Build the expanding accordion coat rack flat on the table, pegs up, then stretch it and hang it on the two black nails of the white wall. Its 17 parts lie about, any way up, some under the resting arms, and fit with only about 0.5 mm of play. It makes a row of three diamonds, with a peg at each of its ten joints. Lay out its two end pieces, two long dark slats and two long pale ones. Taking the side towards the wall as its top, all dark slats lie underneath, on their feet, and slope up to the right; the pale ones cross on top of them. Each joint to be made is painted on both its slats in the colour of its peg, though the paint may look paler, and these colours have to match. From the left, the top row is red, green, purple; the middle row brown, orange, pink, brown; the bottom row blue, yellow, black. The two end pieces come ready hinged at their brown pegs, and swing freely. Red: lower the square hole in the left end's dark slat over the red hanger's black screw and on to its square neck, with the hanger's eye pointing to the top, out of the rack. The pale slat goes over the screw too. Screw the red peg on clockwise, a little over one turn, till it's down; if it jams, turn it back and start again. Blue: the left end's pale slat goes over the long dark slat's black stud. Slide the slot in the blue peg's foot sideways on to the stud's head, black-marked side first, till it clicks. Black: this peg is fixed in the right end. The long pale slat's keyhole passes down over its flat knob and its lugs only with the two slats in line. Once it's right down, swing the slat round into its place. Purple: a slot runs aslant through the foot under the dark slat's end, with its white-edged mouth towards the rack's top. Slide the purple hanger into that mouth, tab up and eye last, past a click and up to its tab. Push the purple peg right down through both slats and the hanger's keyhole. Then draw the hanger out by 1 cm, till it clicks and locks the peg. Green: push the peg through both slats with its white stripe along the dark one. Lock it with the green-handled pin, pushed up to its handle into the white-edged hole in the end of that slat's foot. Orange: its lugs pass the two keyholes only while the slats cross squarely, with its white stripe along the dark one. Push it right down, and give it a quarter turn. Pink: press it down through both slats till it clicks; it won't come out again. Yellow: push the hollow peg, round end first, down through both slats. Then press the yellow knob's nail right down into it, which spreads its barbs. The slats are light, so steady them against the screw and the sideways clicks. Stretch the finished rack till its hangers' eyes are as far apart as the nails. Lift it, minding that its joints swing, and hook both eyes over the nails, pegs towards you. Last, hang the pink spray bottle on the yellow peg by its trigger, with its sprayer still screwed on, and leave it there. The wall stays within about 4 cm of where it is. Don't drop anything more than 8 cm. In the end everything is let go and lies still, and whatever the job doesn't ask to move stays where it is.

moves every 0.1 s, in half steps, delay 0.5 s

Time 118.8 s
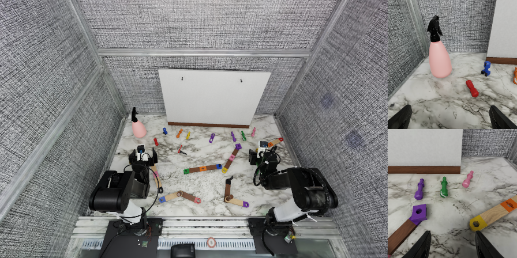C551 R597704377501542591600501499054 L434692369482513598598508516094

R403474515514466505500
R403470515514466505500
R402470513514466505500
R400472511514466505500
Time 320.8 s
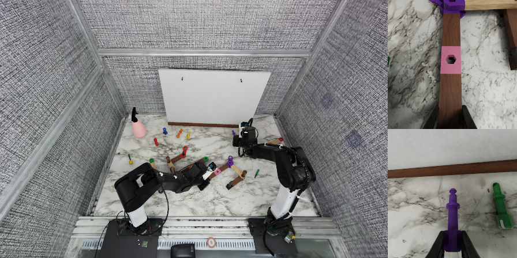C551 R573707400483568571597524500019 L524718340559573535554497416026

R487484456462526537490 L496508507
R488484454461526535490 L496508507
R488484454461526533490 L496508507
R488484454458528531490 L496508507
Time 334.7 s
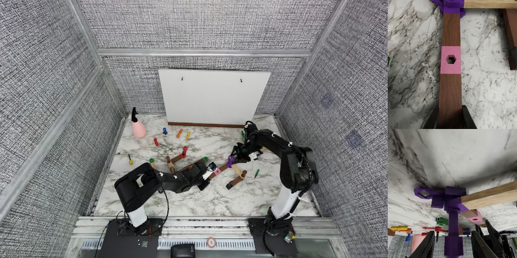C551 R559705358445583496505498400044 L524718340558573535554497416025

L496508507
L496508507
R508476500 L496508507
R515450500 L496508507
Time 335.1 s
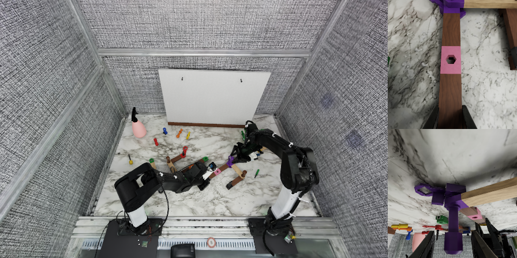C551 R558704358444583496505499400044 L524718340558573535554497416025

R517440502503492497500 L496508507
R518446499507484494500 L496508507
R516474498507472488500 L496508507
R514496497510462481500 L496508507
R512510499511456479500 L496508507
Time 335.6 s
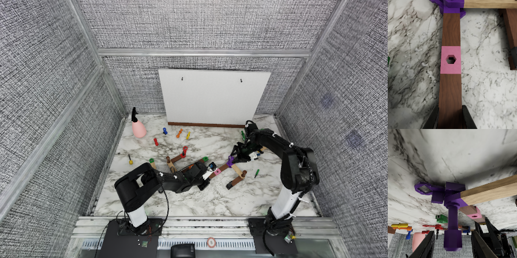C551 R558702358444583496505499400044 L524718340558573535554497416025

R511524503511454477500 L496508507
R509536504508450475500 L496508507
R510538506508450475500 L496508507
R511536510510450475500 L496508507
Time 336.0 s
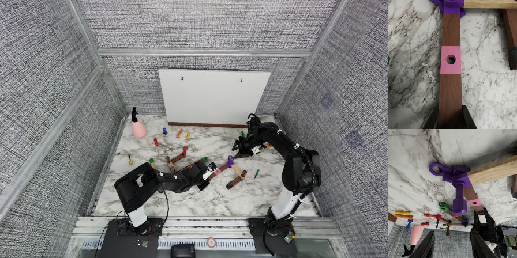C551 R560692360446584497514506401044 L524718340558573535554497416026

R513532509510450475500 L496508507
R513532511510448475500 L496508507
R511534512508448475500 L496508507
R511536512506448476500 L496508507
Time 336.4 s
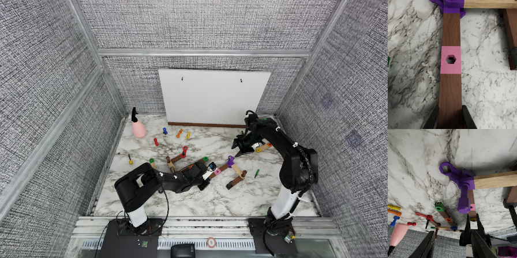C551 R560692362455589494536512407044 L524718340558573535554497416026

R511536510506448476500 L496508507
R513534509506446476500 L496508507
R513534511504446476500 L496508507
R514532513504446476500 L496508507
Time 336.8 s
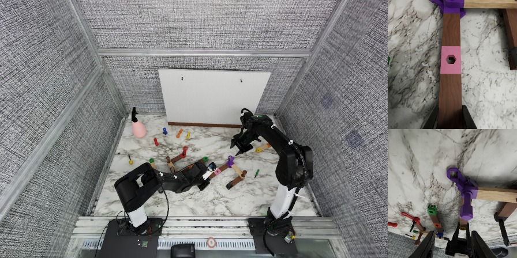C551 R561693364464593492557515419044 L524718340558573535554497416026

R512534514504446474500 L496508507
R513534509502446475500 L496508507
R511534512502446475500 L496508507
R513534511500446475500 L496508507
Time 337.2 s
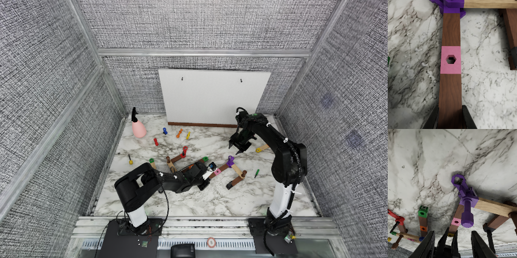C551 R561694366475596490576513436044 L524718340558573535554497416026

R514534513500446475500 L496508507
R515532509497460480500 L496508507
R514530505496474485500 L496508507
R515528502495486487500 L496508507
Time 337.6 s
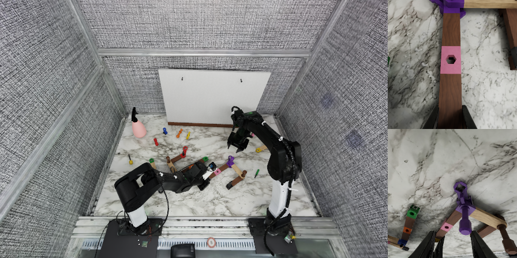C551 R562695369486598490590509457044 L524718340558573535554497416026

R511528503495492489500 L496508507
R509528504496494491500 L496508507
R507528502494494491500 L496508507
R507524502494496493500 L496508507
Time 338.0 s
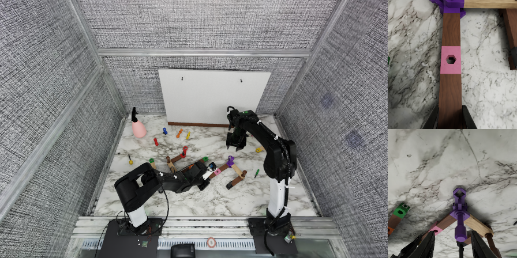C551 R562695371494599490597503476044 L524718340558573535554497416026

R504514501 L496508507
L496508507
L496508507
L496508507
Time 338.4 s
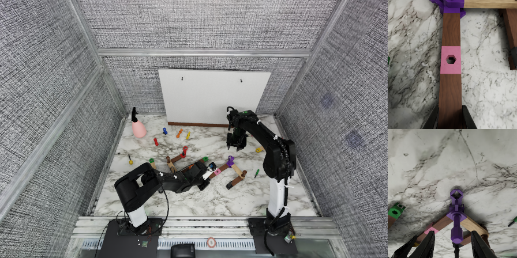C551 R563697371497599489598500478044 L524718340558573535554497416026

L496508507
L496508507
L496508507
R500522500502500501496 L496508507
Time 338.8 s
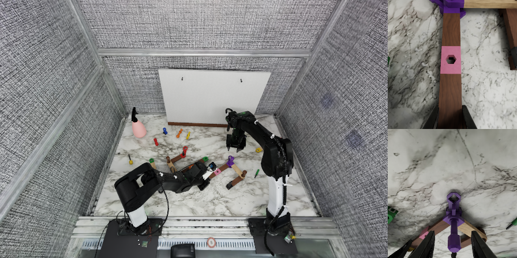C551 R564699371500599487598498480044 L524718340558573535554497416026

R500548498 L496508507
R501570498 L496508507
R499566502 L496508507
R496552509507502502500 L496508507
R495546512507502502500 L496508507
R496544507 L496508507
R497542505 L496508507
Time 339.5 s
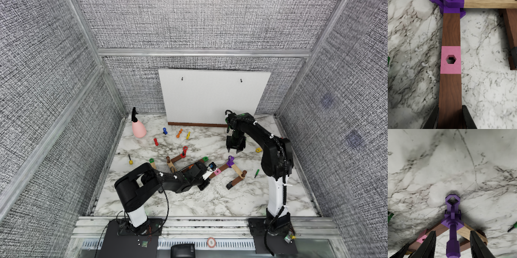C551 R565705369501599485598496480041 L524718340558573535554497416026

R498540500 L496508507
R498538499 L496508507
R500536498 L496508507
R499536496 L496508507
